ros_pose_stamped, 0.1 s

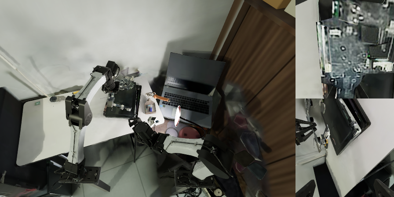R 239 33 121, 64 57 -52, -38 -35 -86, 91. L 481 182 113, 22 -3 -97, -2 -100 2, 26. Camera -143 -48 948, 57 1 -82, 3 -100 1
right_pose: {position: {x: 0.2386, y: 0.0332, z: 0.1213}, orientation: {x: -0.796, y: 0.354, z: -0.204, w: 0.447}}
right_gripper: {position: 0.0906}
left_pose: {position: {x: 0.4810, y: 0.1825, z: 0.1127}, orientation: {x: 0.994, y: -0.010, z: 0.112, w: 0.012}}
left_gripper: {position: 0.0263}

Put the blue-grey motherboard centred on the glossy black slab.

right_pose: {position: {x: 0.2389, y: 0.0333, z: 0.1215}, orientation: {x: -0.796, y: 0.355, z: -0.203, w: 0.447}}
right_gripper: {position: 0.0905}
left_pose: {position: {x: 0.4835, y: 0.1702, z: 0.0843}, orientation: {x: 0.996, y: -0.003, z: 0.095, w: -0.003}}
left_gripper: {position: 0.0076}
